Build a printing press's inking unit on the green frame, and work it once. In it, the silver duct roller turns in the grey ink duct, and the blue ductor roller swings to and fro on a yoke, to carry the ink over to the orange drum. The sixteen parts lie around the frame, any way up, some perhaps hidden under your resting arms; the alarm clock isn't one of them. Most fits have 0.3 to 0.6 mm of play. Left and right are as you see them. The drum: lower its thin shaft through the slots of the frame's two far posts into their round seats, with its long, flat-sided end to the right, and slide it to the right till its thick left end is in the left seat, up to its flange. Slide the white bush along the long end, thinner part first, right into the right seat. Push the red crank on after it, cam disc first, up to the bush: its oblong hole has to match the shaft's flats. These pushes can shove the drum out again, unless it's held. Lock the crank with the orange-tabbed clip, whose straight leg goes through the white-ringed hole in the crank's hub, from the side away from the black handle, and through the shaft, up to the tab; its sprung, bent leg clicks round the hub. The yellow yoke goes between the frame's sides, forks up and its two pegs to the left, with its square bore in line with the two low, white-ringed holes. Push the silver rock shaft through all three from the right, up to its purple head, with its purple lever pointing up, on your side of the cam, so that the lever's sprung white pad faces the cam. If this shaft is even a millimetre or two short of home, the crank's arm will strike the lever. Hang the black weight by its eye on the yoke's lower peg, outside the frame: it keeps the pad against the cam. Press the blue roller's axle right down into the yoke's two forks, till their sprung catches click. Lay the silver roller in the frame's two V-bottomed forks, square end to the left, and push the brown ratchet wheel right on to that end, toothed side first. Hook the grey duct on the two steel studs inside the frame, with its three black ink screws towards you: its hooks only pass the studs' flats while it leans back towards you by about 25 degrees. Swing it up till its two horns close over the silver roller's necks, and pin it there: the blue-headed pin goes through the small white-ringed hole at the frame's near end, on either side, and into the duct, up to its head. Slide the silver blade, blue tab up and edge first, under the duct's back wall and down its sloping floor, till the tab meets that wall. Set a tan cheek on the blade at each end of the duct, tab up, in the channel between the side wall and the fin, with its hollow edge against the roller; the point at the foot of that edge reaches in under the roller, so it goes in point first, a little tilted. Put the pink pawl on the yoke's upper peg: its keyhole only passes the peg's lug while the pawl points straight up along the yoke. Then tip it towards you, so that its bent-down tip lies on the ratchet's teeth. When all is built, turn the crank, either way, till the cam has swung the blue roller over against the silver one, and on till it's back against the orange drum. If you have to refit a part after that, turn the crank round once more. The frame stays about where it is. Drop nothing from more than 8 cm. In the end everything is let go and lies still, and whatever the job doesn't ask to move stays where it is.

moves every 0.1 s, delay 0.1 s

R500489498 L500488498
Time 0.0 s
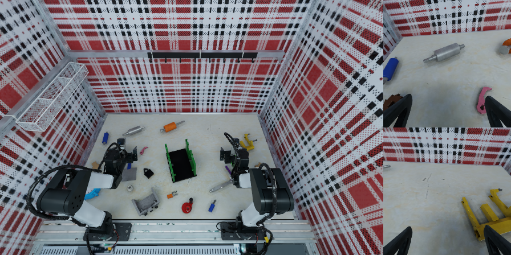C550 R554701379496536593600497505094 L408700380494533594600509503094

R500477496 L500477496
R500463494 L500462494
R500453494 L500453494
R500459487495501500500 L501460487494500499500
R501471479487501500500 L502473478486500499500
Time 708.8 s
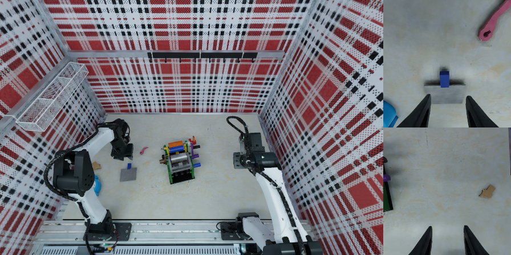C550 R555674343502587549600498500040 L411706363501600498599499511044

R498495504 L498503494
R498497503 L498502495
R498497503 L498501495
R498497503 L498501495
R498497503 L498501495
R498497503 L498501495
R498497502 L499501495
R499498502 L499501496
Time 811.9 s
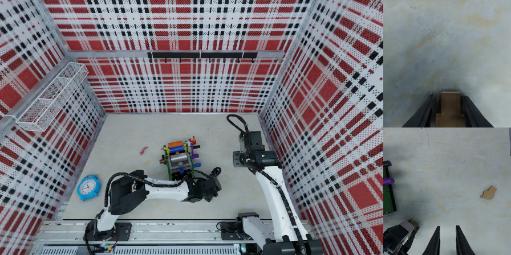C550 R555672344501587549600499500019 L523719328535582545578501438037

L502498500
L502498500
L498489495
L494480490
L492475487
L491469487
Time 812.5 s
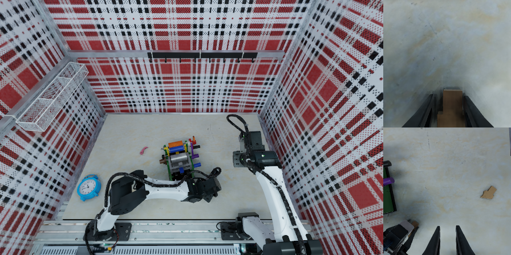C550 R555672344501587549600499500019 L521719328533583544578502438037

R493509497494504502500 L491463486501501496500
R485517494489508505500 L488463487501501497500
R481523491485511506500 L483460488499502497500
R482523489484513506500 L481455488498504497500
R486519489485514505500 L480455487497505497500
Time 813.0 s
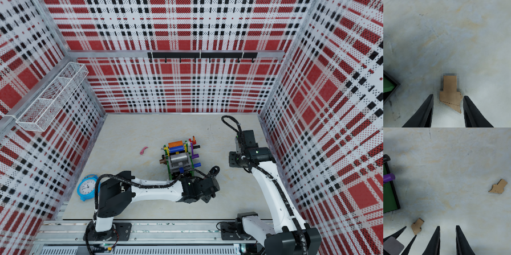C550 R549679342499592538600504494019 L518706324537582544577499437037

R487517489486514504500 L477455487496506497500
R487516490486514504500 L474459487495507498500
R486516490486514504500 L469462487495507499500
R491510492490511503500 L476474490496505500500
R489510491490510504500 L473476491496505500500
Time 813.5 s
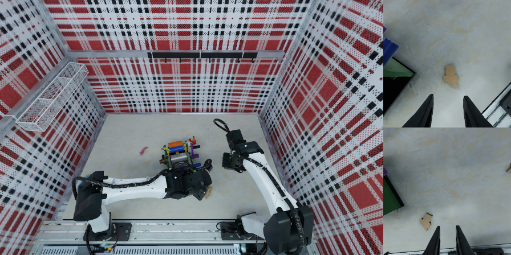C550 R544686340499598522598506479019 L511689321543581539574493433037

R486511490489510505500 L469476491496505500500
R482515489486511505500 L463471491495505499500
R486512491489508504500 L471474492497504498500
R485513490488510505530 L470476492497504498500
R483514489486511506530 L466481491496504499500
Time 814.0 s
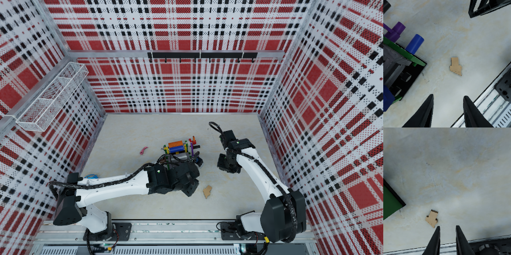C550 R540691338496599511595507468032 L502679320546582535572489432037

R482515488485511505517 L466486493496503500500
R478519486482512506500 L464482494496502499500
R475520486481514507500 L465482493496502499500
R472523484479516508500 L461486494496501499500
R471525483478517508500 L459488494496501499500
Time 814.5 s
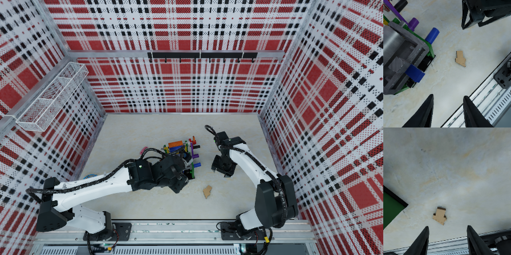C550 R532700336490599492589505454048 L489672321546583533573486433037

R473522485480516508500 L456490495496500500500
R475519486482514507500 L454491496497499500500
R480515487485512506500 L459494495497499500500
R486509489489508504500 L458498496497497500500
R492504490492505502500 L457499498497496500500
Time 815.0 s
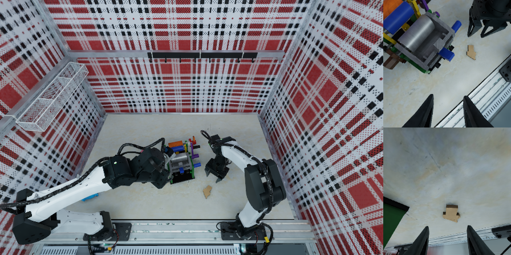C550 R524707334480595478580503440048 L472668323545583534577483439037

R496502490494502501500 L454500500497495501500
R497502490494501500500 L455501501498494501500
R498502490495501500500 L456503502498493501500
R499502490495501500500 L457506504498492502500
R499502490495500500500 L457507506499490502500
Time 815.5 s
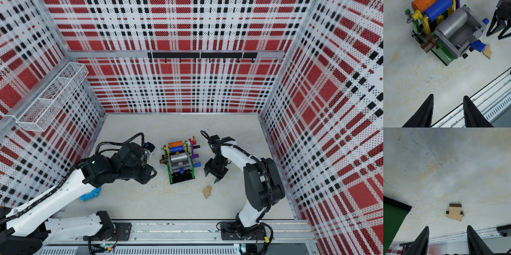C550 R524707334478595477579504439048 L454667327538584539586484452037

R499502490495500500500 L465506504499492502500
R499502489495500499500 L465507506500492502500
R499502490495500499500 L465507509500491503500
R500502489494500499500 L462508511501490503500
R500502490495500499500 L462507511501489504500
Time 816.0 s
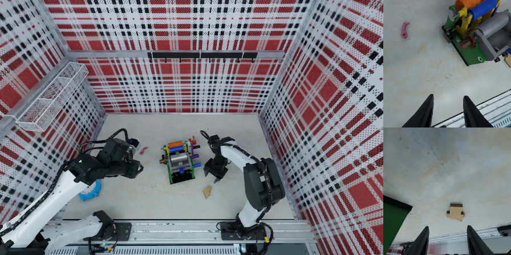C550 R523707334478595478579504439048 L438669334526586544594488469037

R500502490495500499500 L462506512501489504500
R500502490495500499500 L463505513502489505500
R500502490495500499500 L465506512501490505500
R500502490495500499500 L468507511501492505500
R500502490495501499500 L472506510501493505500
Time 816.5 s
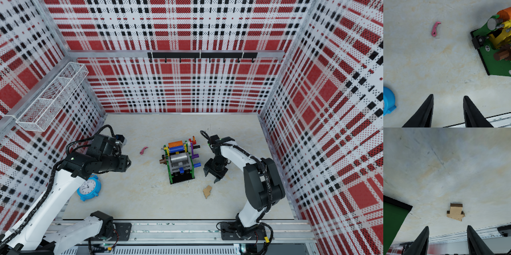C550 R523707334478595477579504439048 L423670340513587548599492487037

R501501491495501499500 L477506509501495505500
R502501492496501499500 L483504508502496504500
R502501493496500500500 L486503508502497503500
R502501494497500500500 L488503507502498503500
R502501494497500500500 L489503506502498503500
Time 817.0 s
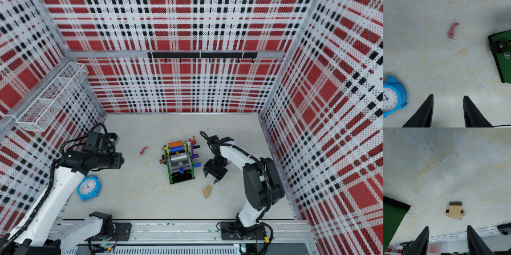C550 R523708333478594476579503438048 L415672343505587548600497496037

R502500495 L490502506503498503500
R502500495 L491501505503498502500
R502500495 L491502505502498502500
R502501495 L492502505
R502501495 L495502504
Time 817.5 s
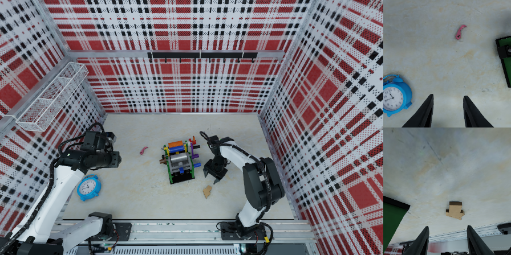C550 R523708332478594475579502438048 L411672344501587548600499499037

R502501496 L497501503
R502501496 L499500502503501501500
R502500496 L500500502503501501500
R502501496
R502501496
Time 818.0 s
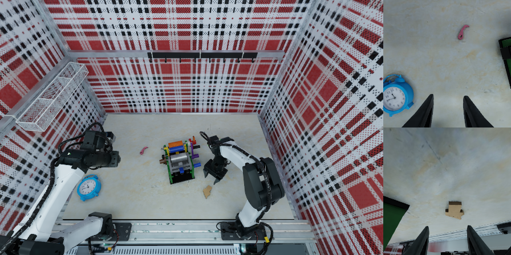C550 R523708332478594475579502438048 L411672345500587548600500500037

R502501496
R502500497
R502500497
R502500497 L500498501
R501500498 L500497501
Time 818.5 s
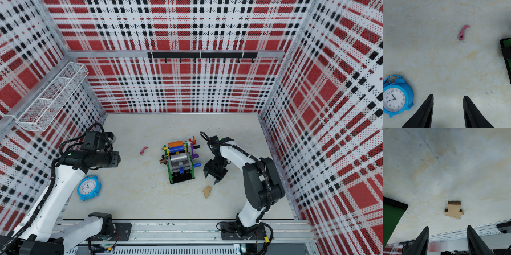C550 R523708332478594474579502438048 L411673345500587550600500499037

R501500498
R501500498
R501500498
R501500498
R501500498
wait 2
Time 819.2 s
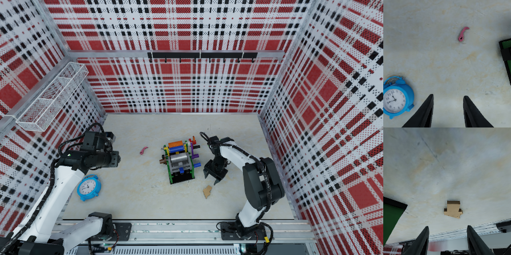C550 R523708331478594473579501438048 L411672345500586550600500499037

hold
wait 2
R501509497500501500500
R501516494
R500516495
R497515501503502501500
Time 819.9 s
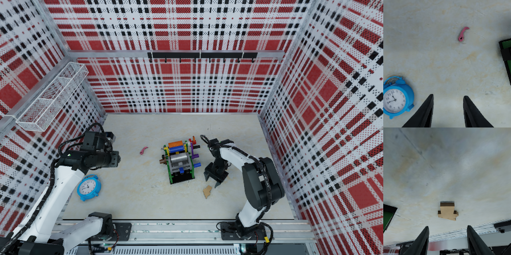C550 R525711327479593469579497438048 L411672345500586550600500499037

R495513505504502501500
R495513504504502501500
R494511504504501501500
R494511504504501501500
R493510505503501501500
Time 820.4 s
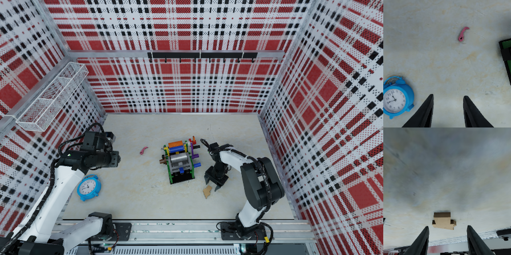C550 R524716326479593471578498437048 L411672345500586550600500499037

R493510505503501501500
R493510505503501501500
R494508504
R495505505
R496502506
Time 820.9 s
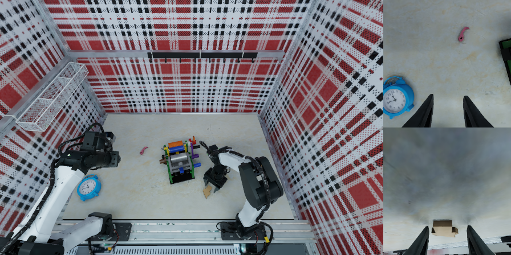C550 R523719326478593472578499437048 L411672345500586550600500499037

R496502505
R496502505
R496502504
R497501504
R497501504
R497501504
R497501504
R497501504
R497501503
R498501503
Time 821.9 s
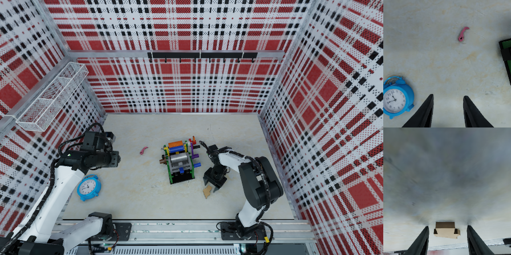C550 R523719326478594473577500437048 L411672345500586550600500499037

R498501502
hold
R499500501500500500460
R499500501500500500460
R499500501500500500470
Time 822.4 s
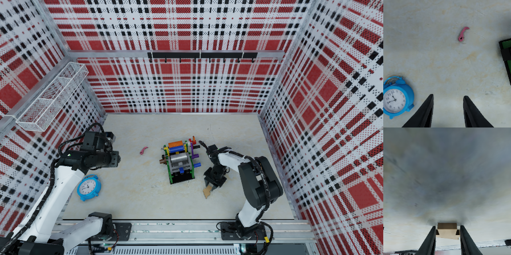C550 R523719327478594473577500437023 L411672345500586550600500499037

R499500501500500500477
R499500501500500500477
R500500501501500500477
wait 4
R500487501
R500474501
R497458503504495503490
R495445505509491507490
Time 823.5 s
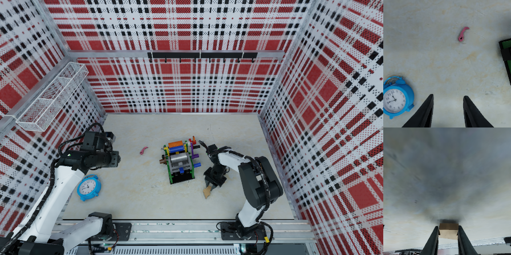C550 R522716327477594473577501437023 L411672345500586550600500499037

R493442504512486510490
R492444501513482511490
R491449500513480512490
R490451501513478513490
R489453502514478513490
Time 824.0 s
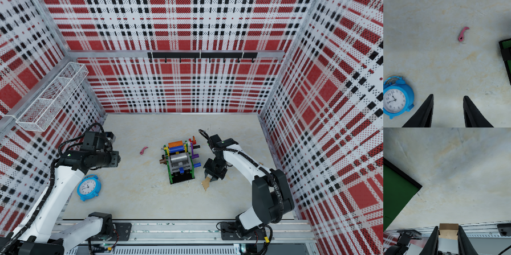C550 R519697331469594486586521453023 L411672345500586550600500499037

R489454503515478514490
R489458504516478515490
R489460504517478515490
R488463506518478515490
R488464508518478516490
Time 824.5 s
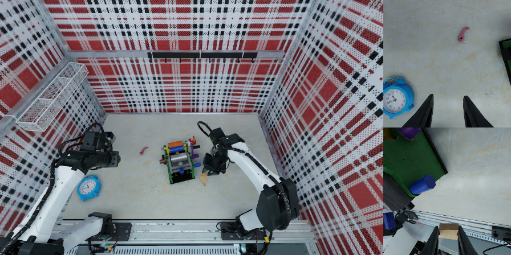C550 R514684333458590492590540480023 L411672345500586550600500499037

R488465509519478516490
R487465510520478517490
R487465509520478517490
R487464509521478518490
R486463510522479518490
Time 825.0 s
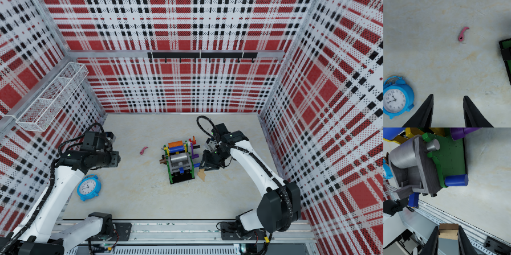C550 R510677335446584495583555509023 L411672345500586550600500499037

R486464510522478519490
R485464512523478519490
R485465513523478519490
R484467513523478519490
R485470513522478519490
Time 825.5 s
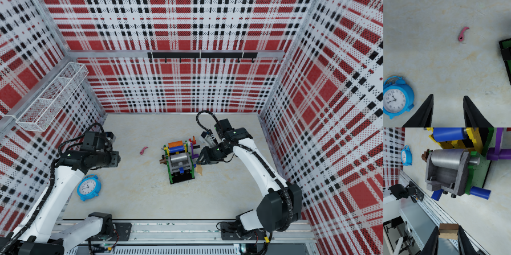C550 R506668337433574496567563539023 L411672345500586550600500499037

R485471513522478519490
R485471513522478519490
R485471513522478520490
R486472511522479520490
R487474510521479520490
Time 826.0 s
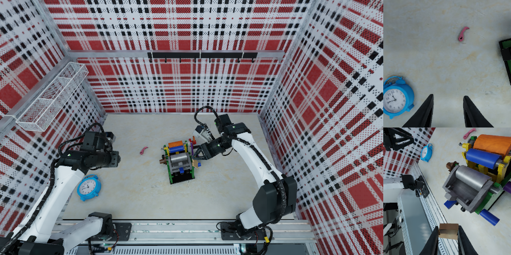C550 R501663342422562491543562565023 L411672345500586550600500499037

R487475508521479519490
R487479509521479520490
R488483508520479520490
R489488507520479520490
R490489507520479520490
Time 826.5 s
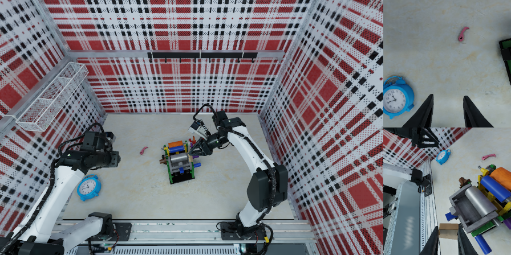C550 R496661346415551483514552585023 L411672345500586550600500499037

R490491507520480520490
R490491506520480520490
R492494504517483518490
R494496502513486516490
R497496501510490514490
